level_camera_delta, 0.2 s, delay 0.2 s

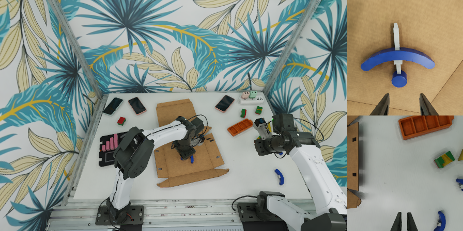R 368 693 368, -7 91 40, 97 -3 23, 6. L 38 803 383, 1 100 -2, 51 -2 -86, 38. Camera 859, -1 78 62, 100 2 0

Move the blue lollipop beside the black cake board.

R493494501501494503499 L499500506503499502499
